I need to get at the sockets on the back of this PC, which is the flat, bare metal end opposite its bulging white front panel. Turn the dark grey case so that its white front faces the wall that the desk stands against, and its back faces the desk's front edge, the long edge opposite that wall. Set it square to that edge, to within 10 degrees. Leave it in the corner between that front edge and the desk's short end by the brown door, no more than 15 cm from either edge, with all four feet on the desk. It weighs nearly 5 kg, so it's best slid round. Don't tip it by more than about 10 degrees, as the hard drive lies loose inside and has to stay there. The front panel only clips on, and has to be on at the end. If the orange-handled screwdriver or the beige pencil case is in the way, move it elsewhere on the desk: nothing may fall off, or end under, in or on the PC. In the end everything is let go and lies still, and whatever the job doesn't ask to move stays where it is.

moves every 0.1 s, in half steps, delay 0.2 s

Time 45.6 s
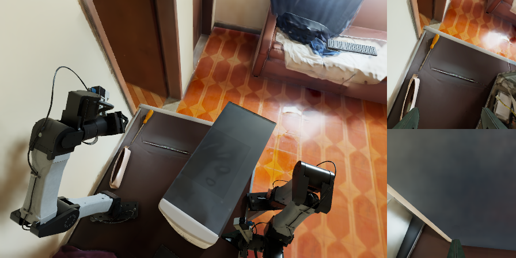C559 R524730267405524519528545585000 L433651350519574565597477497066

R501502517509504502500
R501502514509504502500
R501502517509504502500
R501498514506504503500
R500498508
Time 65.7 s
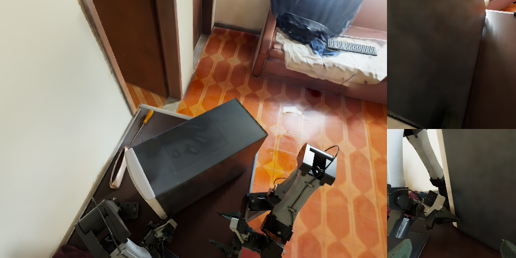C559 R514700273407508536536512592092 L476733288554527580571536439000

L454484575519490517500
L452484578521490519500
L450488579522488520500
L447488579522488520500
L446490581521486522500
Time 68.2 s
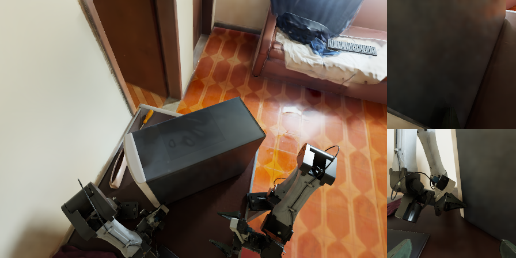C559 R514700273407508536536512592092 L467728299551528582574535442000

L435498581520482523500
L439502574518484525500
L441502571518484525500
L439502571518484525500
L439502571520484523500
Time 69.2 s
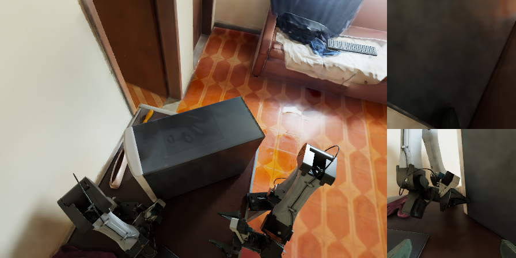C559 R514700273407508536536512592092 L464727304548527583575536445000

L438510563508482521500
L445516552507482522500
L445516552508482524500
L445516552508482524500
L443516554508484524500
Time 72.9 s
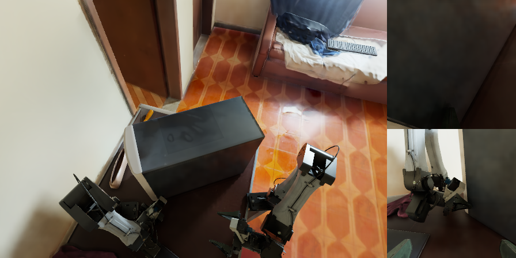C559 R514700273407508536536512592092 L465734306546532583578530445000

L473464557532494507500
L473464554532496507500
L473464554532496507500
L466462561532492507500
L466462561529492507500
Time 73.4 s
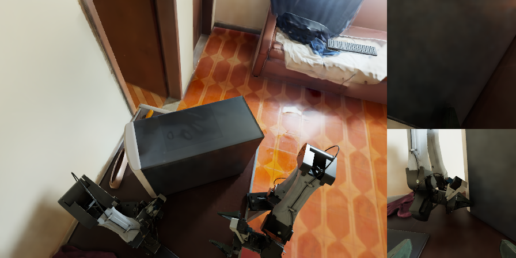C559 R514700273407508536536512592092 L463733309544531584578533447000

L470464554530492508500
L464462564532490510500
L465462566530490508500
L469464555532494510500
L470464554530492508500
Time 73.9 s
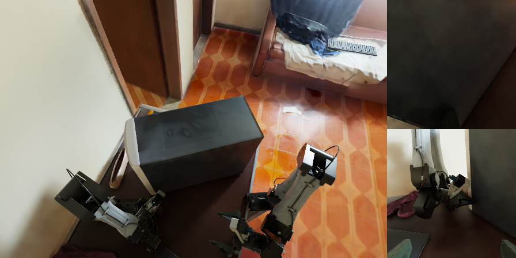C559 R514700273407508536536512592092 L461732313540531586580535451000

L470462554529490507500
L468460560533488508500
L468460560530488506500
L475460545531492504500
L472456555530488500500
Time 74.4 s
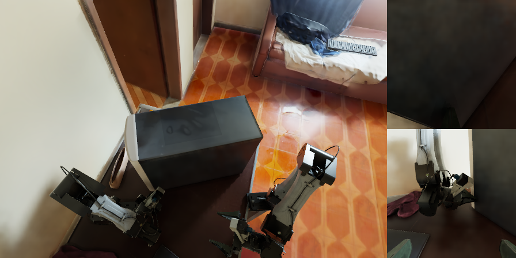C559 R514700273407508536536512592092 L459732316538531587579539452000

L472456555530488500500
L468448568532484497500
L467448567533486500500
L470452554536490508500
L473446559536488502500
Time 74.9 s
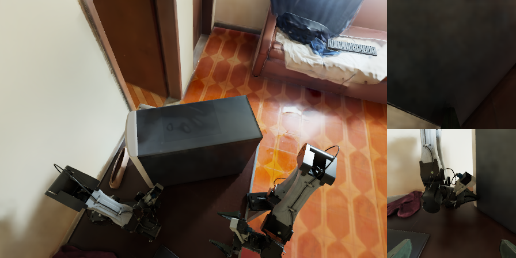C559 R514700273407508536536512592092 L457732319535532588581537454000

L469444561536486505500
L470436572535480497500
L468430571540482504500
L500500500500500500500
L500500500500500500500
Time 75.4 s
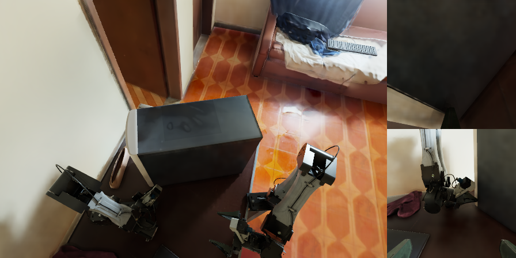C559 R514700273407508536536512592092 L456737320537536586581532451000

L526490502490492469500
L520486502493496478500
L508490500501500493500
L508490500501500493500
L508490500501498493500
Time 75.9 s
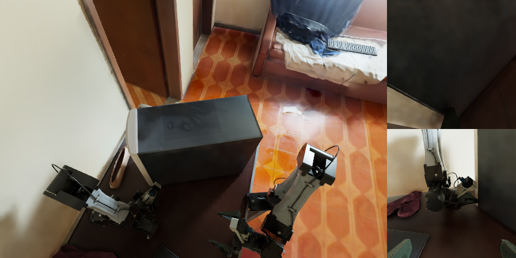C559 R514700273407508536536512592092 L455738320536537586580535451000

L508490500501498493500
L519490488500486497500
L525490482497472503500
L536490481496460496500
L540496480488456484500
L533504484485452484500
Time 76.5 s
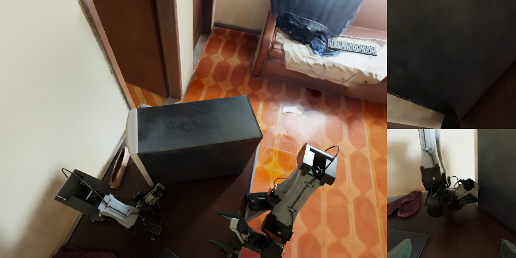C559 R514700273407508536536512592092 L456736320522536591579548462000

L526508489485452489500
L521512497487450494500
L519512503487450496500
L509506511493466496500
L502500515498484496500
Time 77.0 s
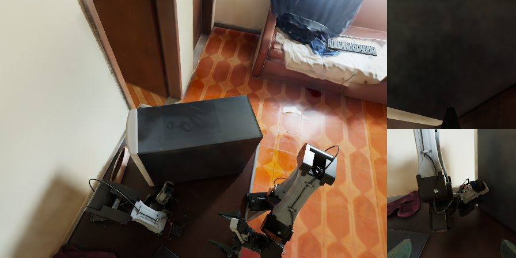C559 R514700273407508536536512592092 L461735321493537593586550486000

L495492520504496501500
L493482532510500504500
L493476537514502505500
L492470544520502507500
L491470546522504509500
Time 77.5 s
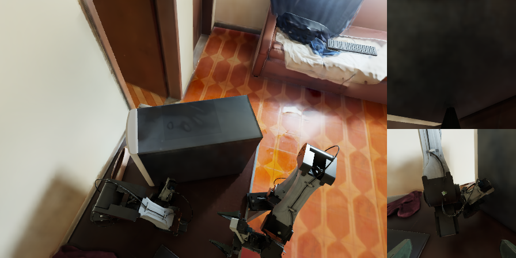C559 R514700273407508536536512592092 L462735321489539591587548490000

L491468549523504507500
L493466550526504507500
L490466553526504507500
L490464553526506507500
L486462560527506506500
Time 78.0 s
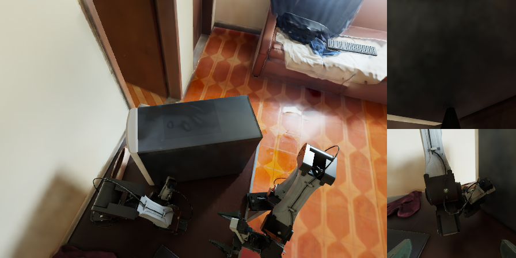C559 R514700273407508536536512592092 L462735322489539591587549490000

L486462560529506507500
L487460559527506508500
L489462552527506508500
L488462549526506507500
L490462547526504507500
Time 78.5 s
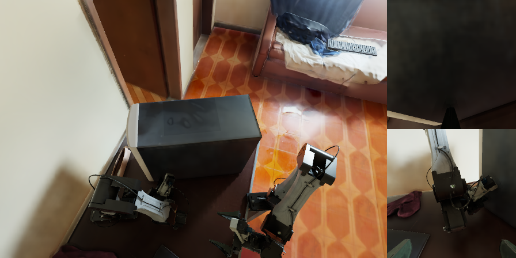C559 R514700273407508536536512592092 L460734328491536593587548490000

L487460559527504506500
L483458560527504506500
L489454578531502496500
L480446576532502507500
L479452562532502518500
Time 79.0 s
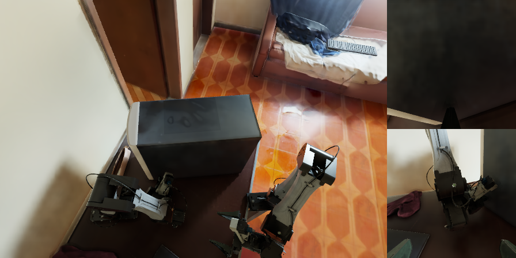C559 R514700273407508536536512592092 L459734331493536593590542490000

L481452551531502517500
L487452559530500506500
L500500500500500500500
L500500500500500500500
L523502499501500484500
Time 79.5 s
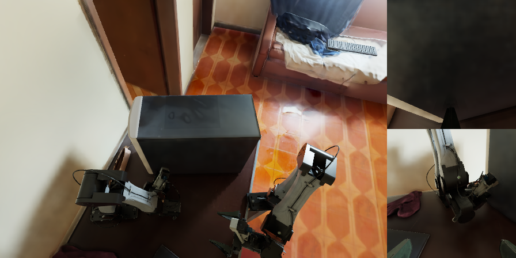C559 R514700273407508536536512592092 L455735334493532594587548490000

L515496498
L508498494
L508500494
L508500494
L517496481499500489500
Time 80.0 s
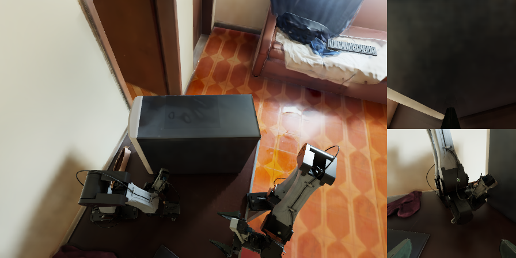C559 R514700273407508536536512592092 L455735334493532595588546491000

L521490473502498480500
L530488484502496464500
L530488503502494456500
L521480519508496467500
L507466528515498484500
L493458532523500499500
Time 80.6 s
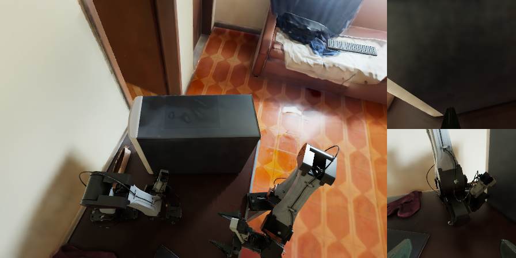C559 R514700273407508536536512592092 L459733333496530595595532493000

L490454529527502506500
L490450532532502510500
L490438534537500509500
L487436532537494509500
L494430543539494495500
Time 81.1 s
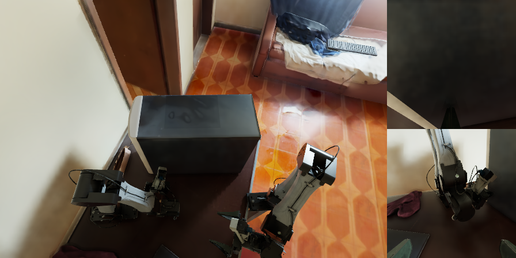C559 R514700273407508536536512592092 L458731335499525597595530493000

L493424550542490492500
L492416560546488485500
L487410559545488492500
L502406564548486471500
L480402560545486492500
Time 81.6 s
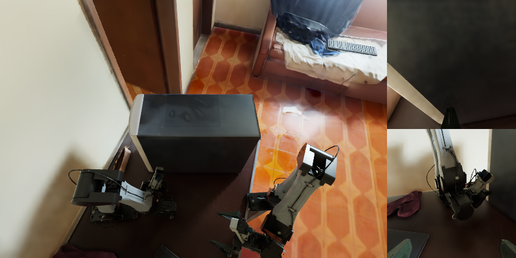C559 R514700273407508536536512592092 L456733337499522597597525496000

L501388582553482459500
L476390575547482486500
L460422553534484525500
L458426559526482531500
L455442553516478539500
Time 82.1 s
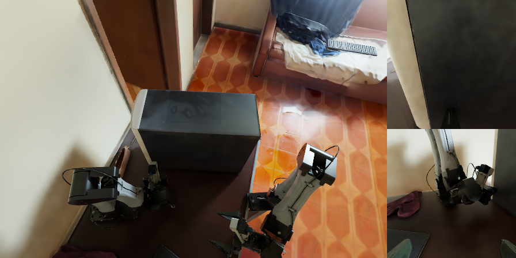C559 R514700273407508536536512592092 L456728344499513599600493502000

L456464549505478537500
L459456557505478510500
L463468556501478514500
L472472558499482507500
L485484546497488497500
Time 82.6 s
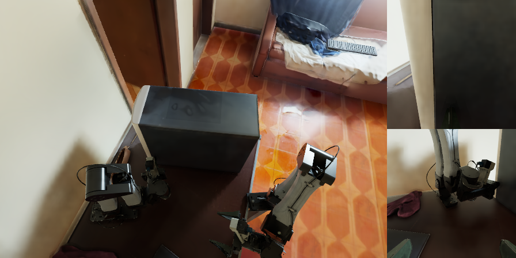C559 R514700273407508536536512592092 L452723351490507599599496510000

L484486553499484486500
L492484560499488477500
L489482578498482469500
L507482573501490463500
L506480583502488459500
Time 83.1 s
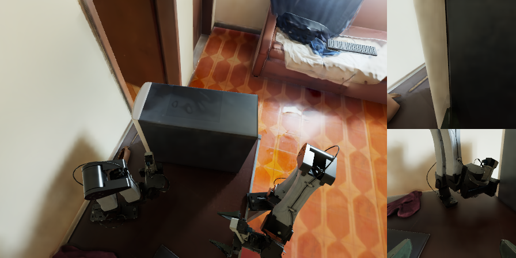C559 R514700273407508536536512592092 L448724353485508599599504515000

L521480578502496456500
L540488560501508466500
L548488570502512462500
L553490569502514462500
L569500549501524469500
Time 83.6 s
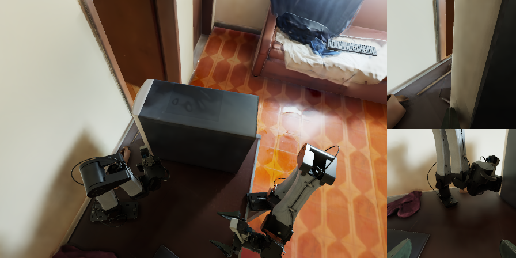C559 R514700273407508536536512592092 L440723363466509594594493534000

L579500544501528469500
L586498548500530467500
L592496550501532466500
L596494552501534463500
L602494554502536462500
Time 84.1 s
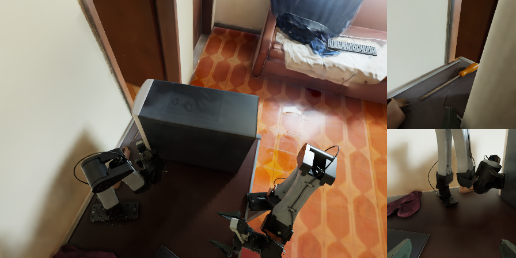C559 R514700273407508536536512592092 L437725366461510591591491540000

L609492558504538460500
L614492562502540459500
L610504551498544466500
L608512541494550471500
L608518535492552474500
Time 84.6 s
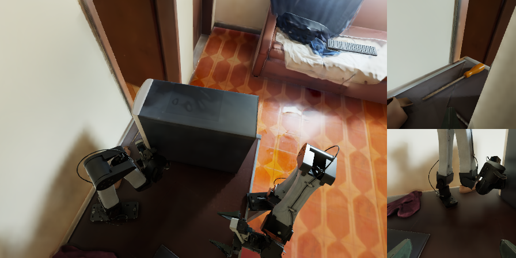C559 R514700273407508536536512592092 L436727367457511589589491544000

L603522529489552477500
L600524523488552478500
L599528519486552479500
L596530513485552481500
L593532511485552484500
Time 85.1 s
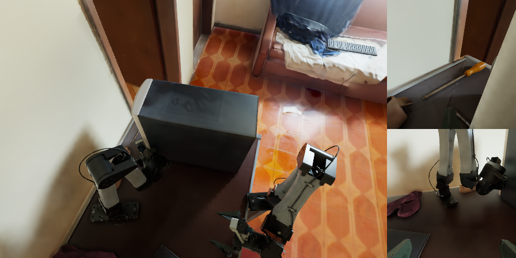C559 R514700273407508536536512592092 L436728368457512590590492544000

L590532508485550484500
L585532504485546487500
L581526506488544486500
L578522506489540485500
L577518507489538485500
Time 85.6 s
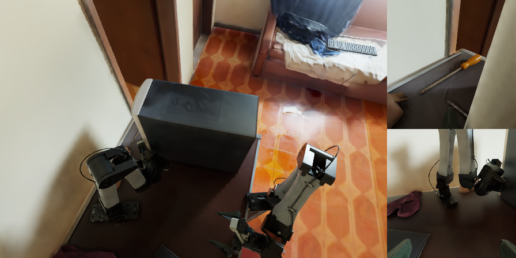C559 R514700273407508536536512592092 L437731367463515592592494538000

L576516509489536485500
L576516509492536485500
L500500500500500500500
hold
hold
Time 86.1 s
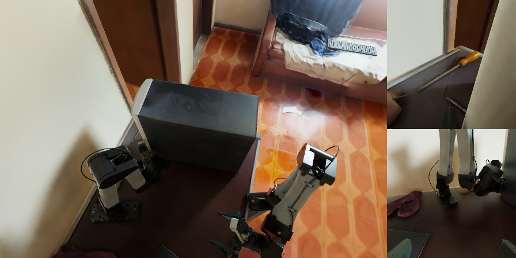C559 R514700273407508536536512592092 L438732367465516592593494537000

L508502500
L508502500
L508502500
L507502501
L506500503
L506500503
L506500503
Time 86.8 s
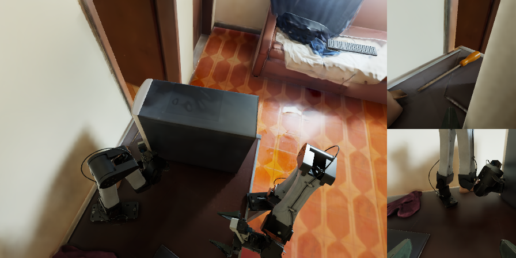C559 R514700273407508536536512592092 L437732367464516592593494537000

L504500501
L504500501
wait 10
L494504495499498504500
L485508487496496510500
L483510480494496516500
L480510474493494520500
L482506463493496526500
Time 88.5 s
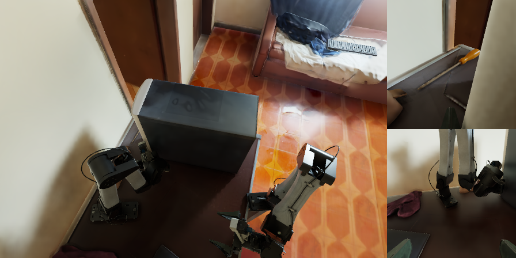C559 R514700273407508536536512592092 L438733366465518592594500535000

L484498456496498529500
L497490452500504527500
L507488450501510525500
L526482451505518518500
L541478451508524510500
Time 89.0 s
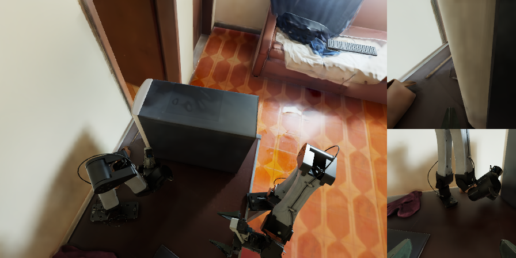C559 R514700273407508536536512592092 L440737358468521592593524527000

L546476452509526502540
L542474457510522495540
L532474464511516494540
L524474473511512491540
L522472479511508488540
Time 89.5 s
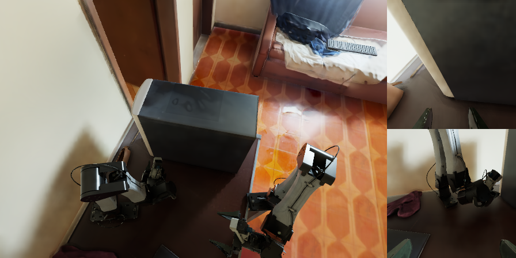C559 R514700273407508536536512592092 L451736348489521597595531504044

L515474484509506490523
L509476487511504491508
L504480493510500492500
L498480493510498495500
L498480493510498495500
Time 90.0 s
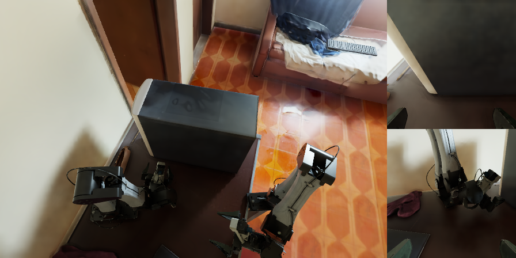C559 R514700273407508536536512592092 L457734343501521598596526494091

L503478494511500491500
L504478493509500490500
L496480496508498497500
L489484498508496500500
L489484503508494497500
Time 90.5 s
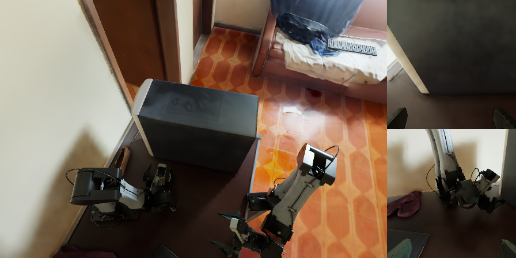C559 R514700273407508536536512592092 L460733340506520598597523489092

L489486503510492498500
L486486504508492500500
L488486505510492498500
L492486503507494495500
L494490503506496497500
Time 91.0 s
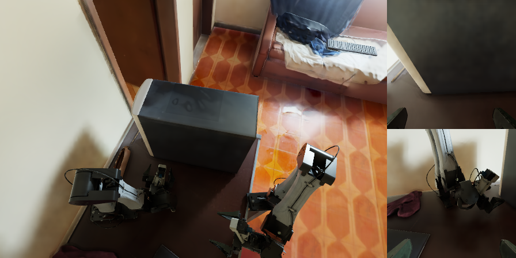C559 R514700273407508536536512592092 L460732340505519598597524490092

L496496502
hold
hold
hold
hold
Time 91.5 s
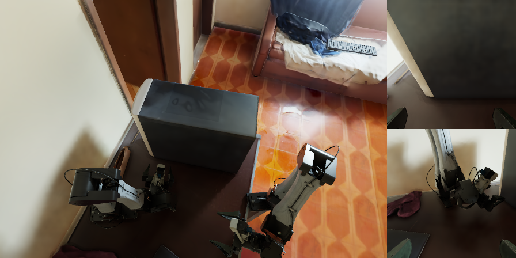C559 R514700273407508536536512592092 L459730340504516599597522493092

hold
L497504500
L497504500
L497504500
L496504499
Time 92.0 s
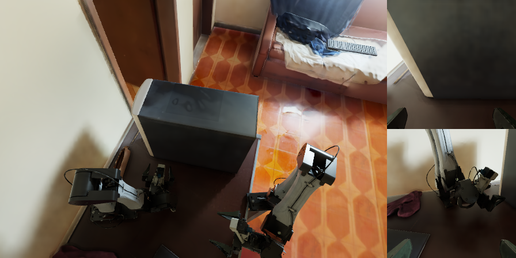C559 R514700273407508535536512592092 L459730340504516599598521493092

L496504499
L496504499
L497504500
L497504500
hold
hold
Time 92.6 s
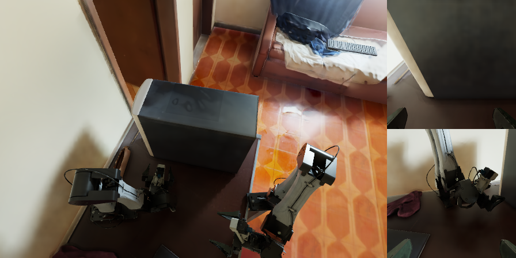C559 R514700273407508535536512592092 L459730340504516599597522493092

hold
hold
hold
hold
hold
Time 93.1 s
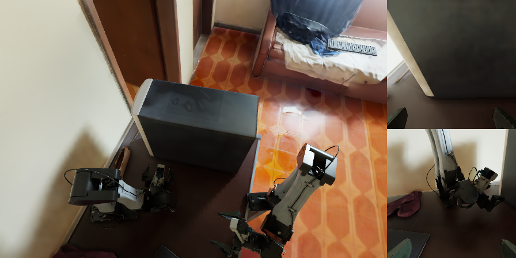C559 R514700273407508535536512592092 L459731340504516599597522492092

hold
hold
hold
hold
hold
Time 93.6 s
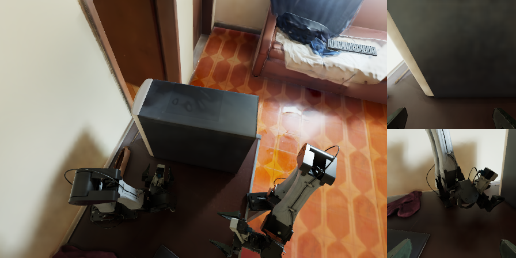C559 R514700273407508535536512592092 L459731340504516599597523492092

hold
hold
hold
hold
hold
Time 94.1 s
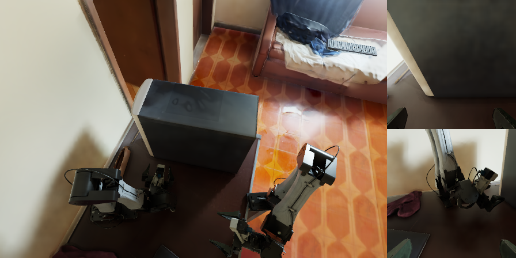C559 R514700273407508535536512592092 L459731340504516599597523492092

done
